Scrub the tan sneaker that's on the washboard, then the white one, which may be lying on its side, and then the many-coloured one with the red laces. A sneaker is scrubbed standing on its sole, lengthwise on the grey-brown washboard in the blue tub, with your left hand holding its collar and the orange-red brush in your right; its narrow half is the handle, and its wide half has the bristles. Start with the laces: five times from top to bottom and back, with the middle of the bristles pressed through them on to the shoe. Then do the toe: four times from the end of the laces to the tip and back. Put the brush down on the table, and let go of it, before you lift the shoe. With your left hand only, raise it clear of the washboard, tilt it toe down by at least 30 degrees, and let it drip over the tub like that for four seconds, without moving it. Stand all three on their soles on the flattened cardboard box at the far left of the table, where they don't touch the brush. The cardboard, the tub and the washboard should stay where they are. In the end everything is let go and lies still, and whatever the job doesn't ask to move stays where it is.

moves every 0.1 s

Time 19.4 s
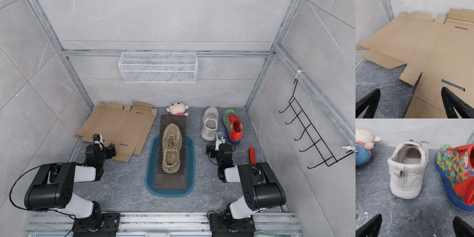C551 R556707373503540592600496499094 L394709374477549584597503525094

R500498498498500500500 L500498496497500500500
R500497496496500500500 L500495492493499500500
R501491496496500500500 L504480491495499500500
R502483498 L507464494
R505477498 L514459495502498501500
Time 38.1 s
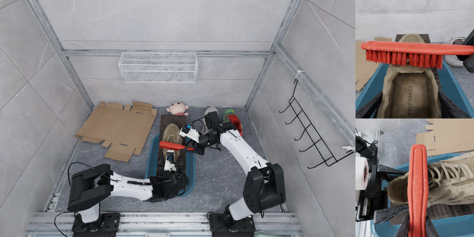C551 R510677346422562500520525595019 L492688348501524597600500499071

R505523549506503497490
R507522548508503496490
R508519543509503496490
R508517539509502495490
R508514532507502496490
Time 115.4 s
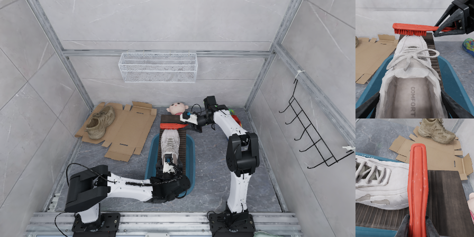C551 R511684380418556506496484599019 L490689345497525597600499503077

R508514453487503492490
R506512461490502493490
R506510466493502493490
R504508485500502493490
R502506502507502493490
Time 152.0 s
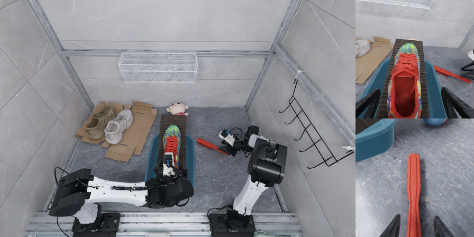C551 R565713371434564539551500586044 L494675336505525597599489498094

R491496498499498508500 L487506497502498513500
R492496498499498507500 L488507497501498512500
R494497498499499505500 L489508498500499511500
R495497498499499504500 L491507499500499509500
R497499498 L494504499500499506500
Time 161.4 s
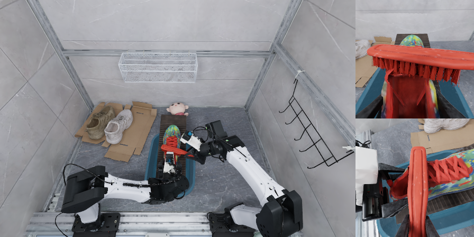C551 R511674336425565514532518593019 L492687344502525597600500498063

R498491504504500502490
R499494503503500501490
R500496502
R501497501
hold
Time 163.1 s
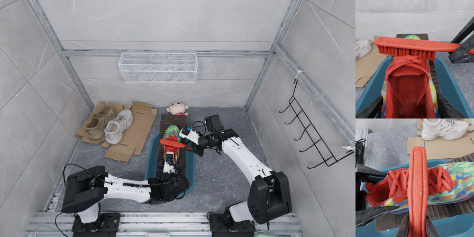C551 R510678348422561513524510597019 L492687344502525597600500498063

R505515541498501497490
R505515537497502497490
R506515532494502498490
R506515526491502498490
R505512508489502498490
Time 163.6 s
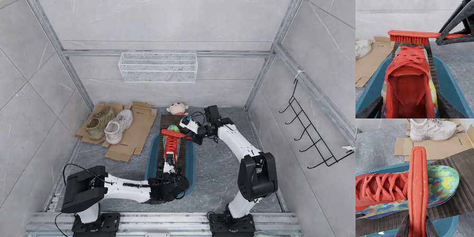C551 R511680364423562515526509596019 L492687344502525597600500498063

R503510486487502499490
R502506462487501499490
R502504449487501499490
R502504448488501499490
R500504448490501499490
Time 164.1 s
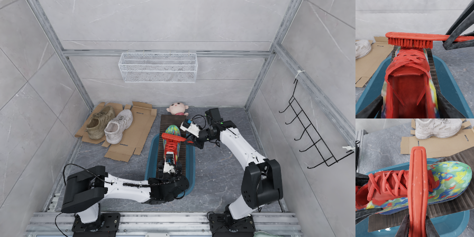C551 R511677355423562513526513596019 L492687344502525597600500498063

R500505450492502499490
R502509454492502498490
R502507460496502498490
R502507466499502497490
R503513486500502497490
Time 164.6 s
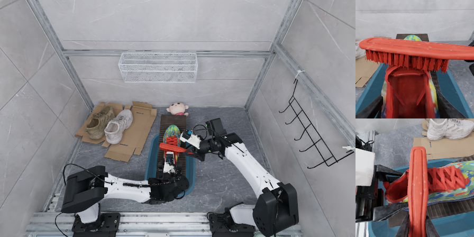C551 R510675340422561512524513596019 L492687344502525597600500498063

R503514508503502497490
R504519531502502497490
R505523542500502496490
R506519541500502497490
R505513542501502497490
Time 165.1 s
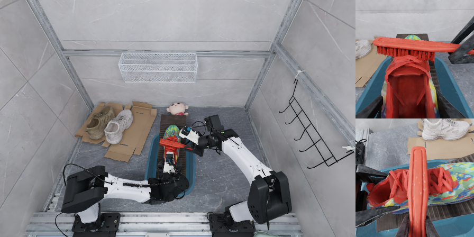C551 R510678349422561513524509597019 L492687344502525597600500498063

R506515542499502497490
R506515538497502497490
R506515533494502498490
R506515528491502498490
R505512507489502498490
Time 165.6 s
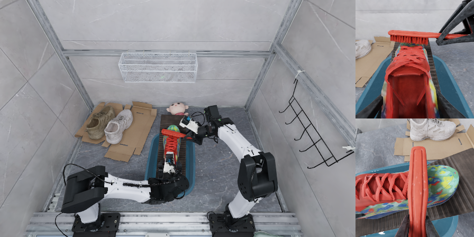C551 R511680364423562515526509596019 L492687344502525597600500498063

R503509486487501499490
R502506462487501499490
R502504449487501499490
R503504448488501499490
R500503448490501499490
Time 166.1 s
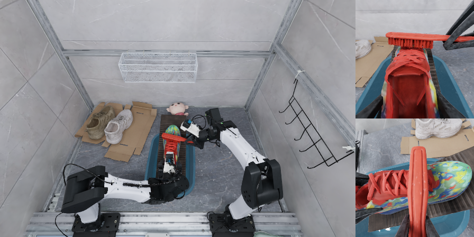C551 R511677355423562513526513596019 L492687344502525597600500498063

R500505450492502499490
R501509454492502498490
R501507459496502498490
R502506466499502497490
R503512486501502497490
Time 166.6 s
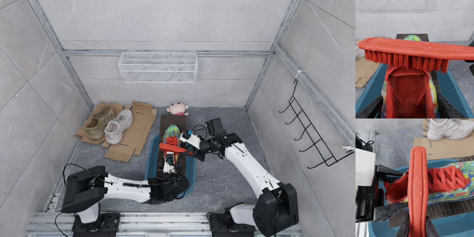C551 R510674338422561512524512596019 L492687344502525597600500498063

R503515508503502497490
R504520531502502497490
R505524541500502496490
R506520541500502496490
R505513540501502497490
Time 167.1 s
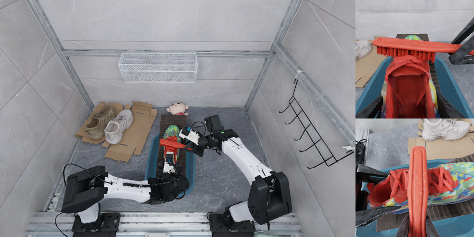C551 R510678347422561513524510597019 L492687344502525597600500498063

R506514536499502497490
R506514533497502497490
R506514527496502497490
R505511520495502498490
R505508513495501498490
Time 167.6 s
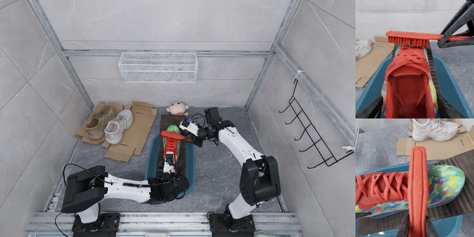C551 R511679360423561515525508596019 L492687344502525597600500498063

R504506510494501498490
R504506507494501498490
R504507505493501498490
R504509504492501498490
R504509504492501498490
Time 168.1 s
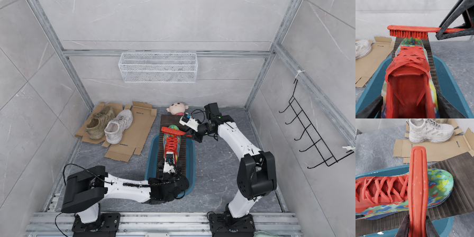C551 R511677365423562516526508596019 L492687344502525597600500498063

R504510504493501499490
R504511500493501499490
R504511498493501499490
R503511497493501499490
R503510497494500499490
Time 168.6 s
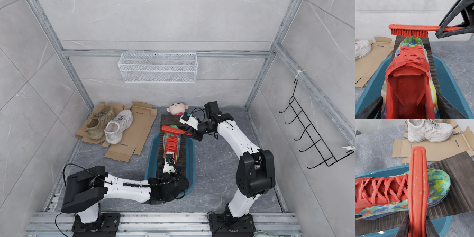C551 R511677366423562515526508596019 L492687344502525597600500498063

R503511497494500499490
R503511498494501499490
R502510498494501499490
R501506498496500500490
R500502498
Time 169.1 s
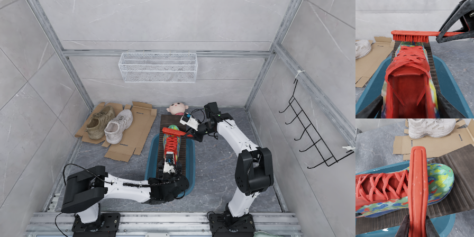C551 R512680366424564512527513596019 L492687344502525597600500498063

hold
hold
hold
R500504489498500500490
R501509478496501500490
R501507463494501500490
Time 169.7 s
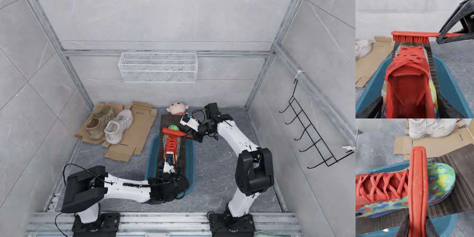C551 R512680365423563513527513595019 L492687344502525597600500498063

R500504451493501500490
R501503449492501499490
R498503448493500498490
R498503448495500498490
R499503454496501498490
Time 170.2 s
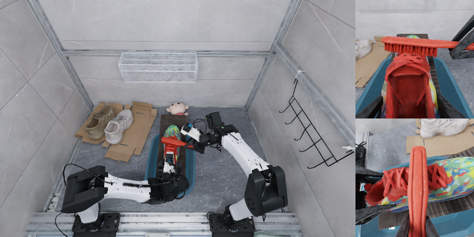C551 R511678350422562510526517595019 L492687344502525597600500498063

R500502458500501498490
R500502465503501497490
R502506487507501497490
R502507510509501497490
R504512533508502497490
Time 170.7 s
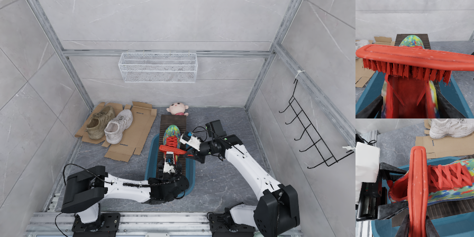C551 R510677338421561510523515596019 L492687344502525597600500498063

R505516545507502496490
R505513545507502496490
R507514547506502495490
R508514548504502495490
R509514545503503494490
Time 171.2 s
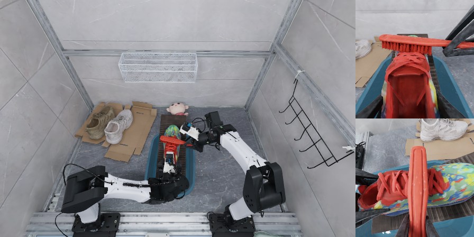C551 R510679355421560511523513596019 L492687344502525597600500498063

R509514539500503494490
R508514532497503494490
R508511513495503495490
R506508492493503495490
R505505469494502495490
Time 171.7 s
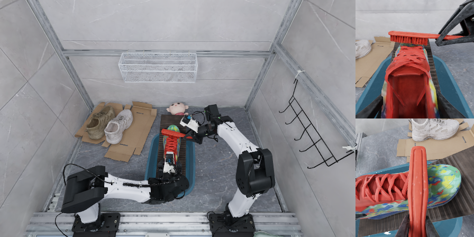C551 R511680364421560511525515596019 L492687344502525597600500498063

R504502455493502496490
R505503453494502496490
R502502451495502496490
R500503453497502496490
R501503459498502496490
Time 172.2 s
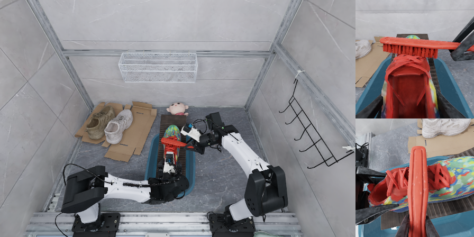C551 R511677347421561509525519595019 L492687344502525597600500498063

R501503463502502496490
R501503468505502496490
R502507488507501497490
R503507510509501497490
R504512534508501497490
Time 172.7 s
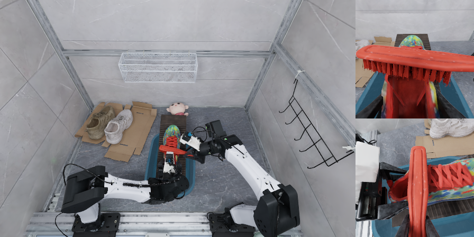C551 R510677338421561510523515596019 L492687344502525597600500498063

R505515545507502496490
R505513545507502496490
R506513546506502495490
R508514548504502495490
R509514545503503494490
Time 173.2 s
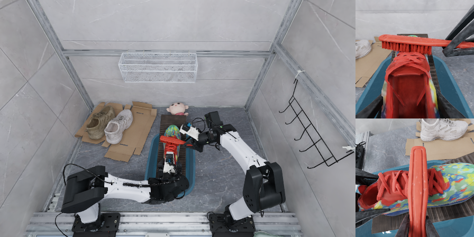C551 R510679355421560511523513596019 L492687344502525597600500498063

R509514539500503495490
R508514532497503494490
R507511513495503495490
R506508492493503495490
R505505469494502495490
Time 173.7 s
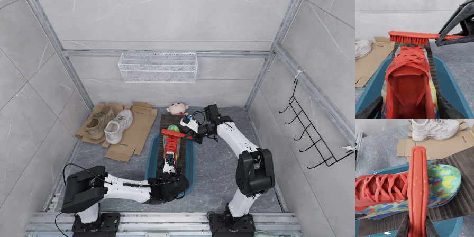C551 R511680363421560511525515596019 L492687344502525597600500498063

R504502455493502496490
R504502453494502496490
R502503451495502496490
R501503453497502496490
R502504458498502496490
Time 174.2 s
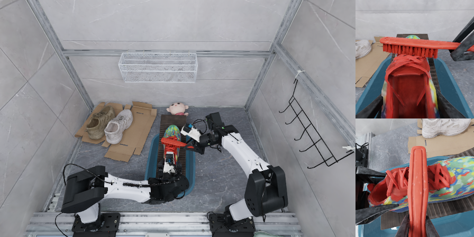C551 R511678347421561509525519595019 L492687344502525597600500498063

R502497460500501496490
R501492464503500496490
R503495487504496497490
R504501510503492498490
R505509531502491498490
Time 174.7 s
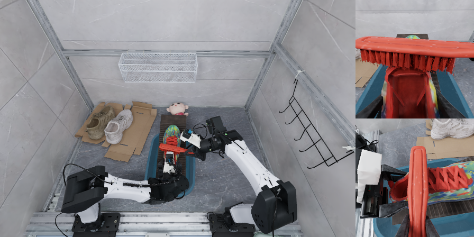C551 R511674341422562507521516597019 L492687344502525597600500498063

R505509540502489499490
R504506535503489500490
R502502529504489501490
R501502520503490501490
R501503514502491501490
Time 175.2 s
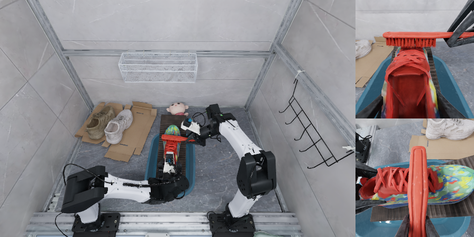C551 R513677356422562501512514598019 L492687344502525597600500498063

R501504511501493501490
R501505508500494501490
R500505506500495500490
R500504505499496500490
R500503504499496500490
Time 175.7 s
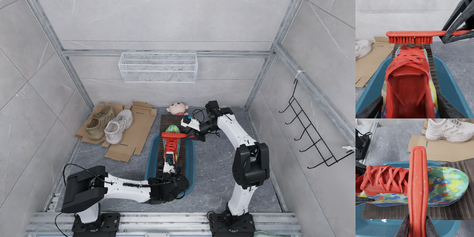C551 R513678363422562498506511599019 L492687344502525597600500498063

R501504504499497501490
R501504504499497501490
R501505502499497501490
R500503500
R500502498
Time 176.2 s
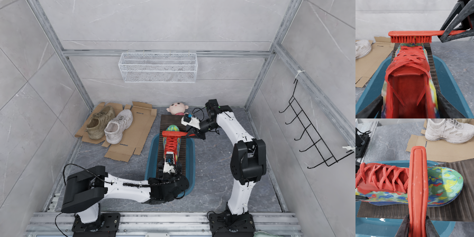C551 R514679366421562496503510599019 L492687344502525597600500498063

R499502496
R499502496
R500502496
R500502496
R500502497
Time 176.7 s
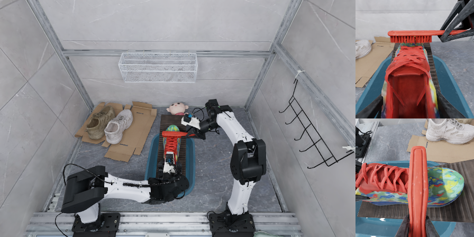C551 R513679365421561496503510599019 L492687344502525597600500498063

R500502498
R500502498
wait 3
R501508507502500499490
R501515515505500499490
R502517528505500499490
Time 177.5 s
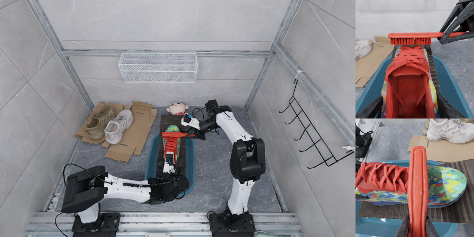C551 R513680366420560494502511599019 L492687344502525597600500498063

R503515538505500499490
R506515548504501497490
R508516550502501495490
R509515543499502494490
R509514535496502494490
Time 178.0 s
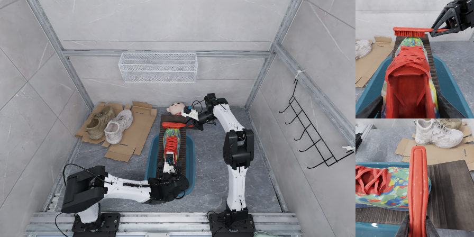C551 R513682384418558496501508600019 L492687344502525597600500498063

R507511512495502494490
R506509496495502495490
R505506475495501495490
R504503461494501495490
R503499449495501493490
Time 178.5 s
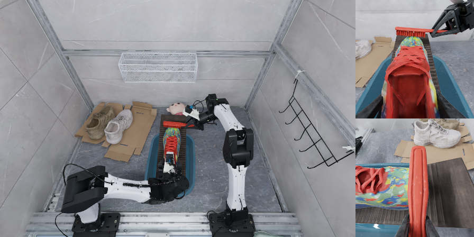C551 R514683384417555496502510599019 L492687344502525597600500498063

R503500444496501492490
R501503462499500492490
R500503471502500492490
R500504476504500493490
R502506487505500493490
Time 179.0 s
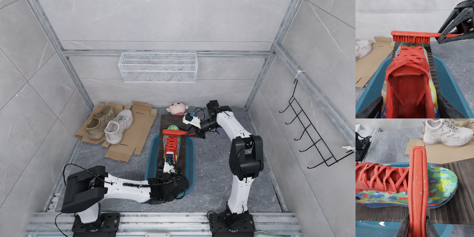C551 R514681368417556496503511599019 L492687344502525597600500498063

R503506498505500492490
R503510518504500492490
R504511533504500493490
R505513544503500494490
R505515545500500494490
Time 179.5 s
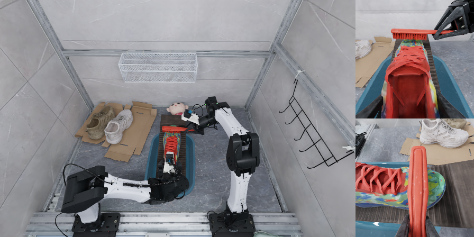C551 R513682375419558497501507600019 L492687344502525597600500498063

R507514538497501494490
R509514533495502495490
R508512512494502495490
R506509495494502495490
R505506475495501495490
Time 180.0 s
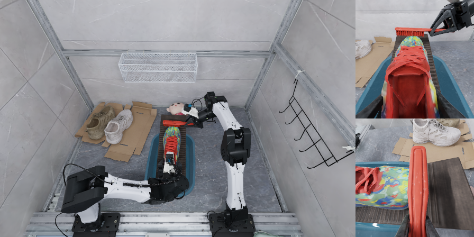C551 R513684386418557496502510599019 L492687344502525597600500498063

R504503461494501495490
R503499449496501494490
R503500444496501492490
R501503462499500492490
R499503471502500492490
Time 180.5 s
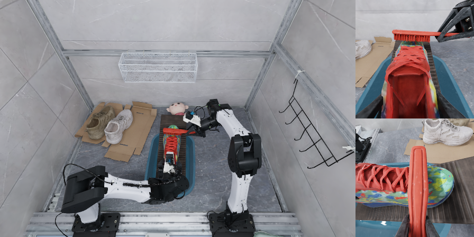C551 R514682371417556494503514599019 L492687344502525597600500498063

R500504477504500493490
R502505488505500493490
R502506498505500492490
R503510518504500492490
R504511532504500493490
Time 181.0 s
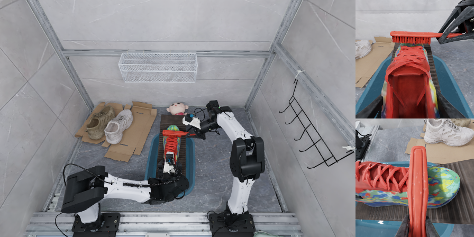C551 R514681368418558496502510599019 L492687344502525597600500498063

R505512544503500494490
R505515545500500494490
R507514538497501495490
R508514533495502495490
R508512512494502495490
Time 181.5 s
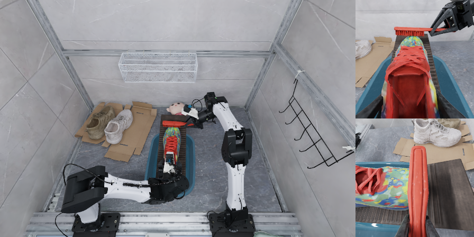C551 R513683386418558496501509600019 L492687344502525597600500498063

R506509496495502495490
R505506475495501495490
R504503462495501495490
R504500464495501493490
R504502463495501492490
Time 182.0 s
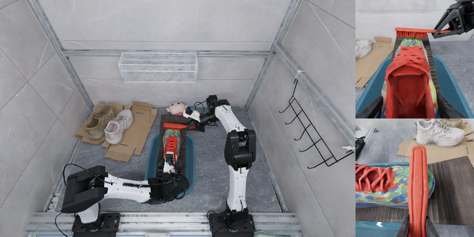C551 R514683379417556495503512599019 L492687344502525597600500498063

R501504468497500492490
R501503468498500493490
R500503469498500493490
R500497470500500493490
R500491469501500493490
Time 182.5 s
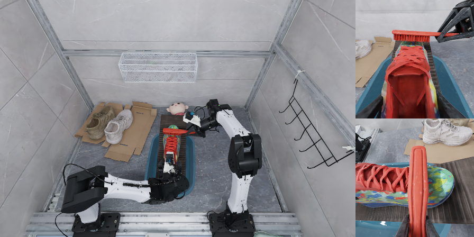C551 R514681370418556495503513599019 L492687344502525597600500498063

R501492476501500493490
R501494485501500494490
R502498493501501495490
R503501495500501495490
R503501495500501495490
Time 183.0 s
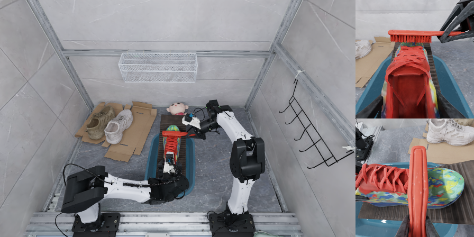C551 R514680366419559494502513599019 L492687344502525597600500498063

R502500495500501496490
R501499495501501496490
R501498497
R500498499
hold
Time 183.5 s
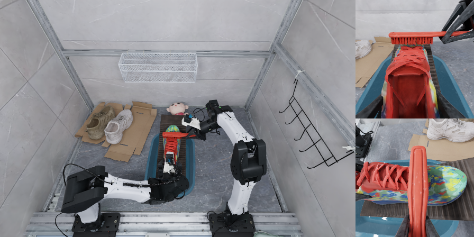C551 R514679364421562495503512599019 L492687344502525597600500498063

hold
hold
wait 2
R499508509503499501490
R499515516506499501490
R500516528506499500490
